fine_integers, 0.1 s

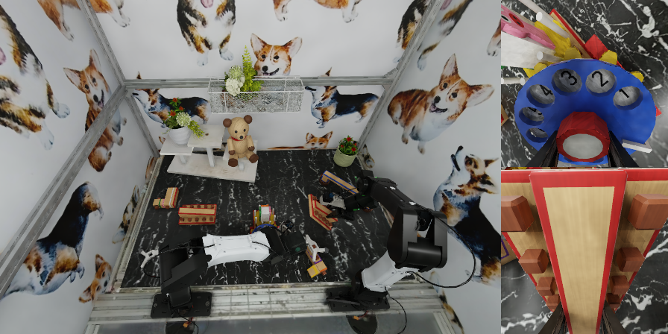R 292 -260 100, 12 57 -81, 99 -12 6, 31. L 182 3 84, 52 3 -86, -60 -70 -38, 42. Camera -130 71 884, 65 -2 -76, -3 -100 0
29246,-25963,9984,-19938,-18043,-7028,3120,18204,303,8372,-26094,10777,-7100,4233

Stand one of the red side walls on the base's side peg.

30906,-20478,11723,-17598,-16542,-9291,0,18205,308,8374,-26100,10758,-7081,44
